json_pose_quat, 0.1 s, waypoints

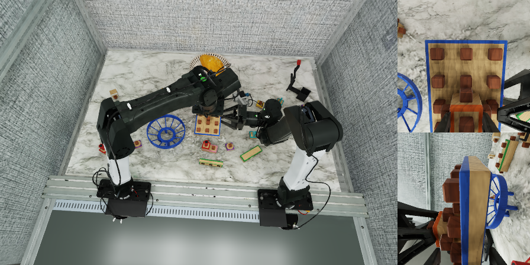R 272 -50 151, 4 100 -1, 11 -1 -99, 45. L 269 -2 195, 38 -6 -92, -6 -100 4, 30. Camera -173 11 865, 46 3 -89, 6 -100 0
{"right": {"position": [0.272, -0.050, 0.151], "rotation": [0.703, -0.709, -0.026, -0.056], "gripper": 0.045}, "left": {"position": [0.269, -0.002, 0.195], "rotation": [0.023, 0.980, -0.025, 0.196], "gripper": 0.030}}

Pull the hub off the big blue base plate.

{"right": {"position": [0.272, -0.048, 0.150], "rotation": [0.702, -0.709, -0.023, -0.056], "gripper": 0.044}, "left": {"position": [0.269, -0.003, 0.195], "rotation": [0.024, 0.980, -0.027, 0.197], "gripper": 0.000}}
